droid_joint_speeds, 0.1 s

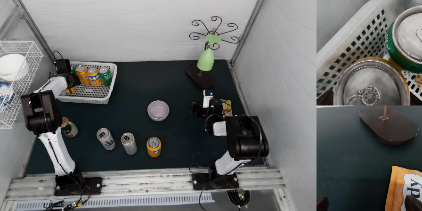R joints -2 91 23 38 -5 2, 383 -296 60, 87 8 -49, 4 -100 -8, 89. L joints 8 122 91 -20 -23 -14, 527 453 88, 51 47 -72, 55 -82 -14, 85. Camera -151 -40 892, 54 -2 -84, -4 -100 0

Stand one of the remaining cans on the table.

[0.00, 0.00, 0.00, 0.00, 0.00, 0.00, 0.00, 0.00, -0.04, -0.07, 0.06, 0.00, 0.00, 0.03]
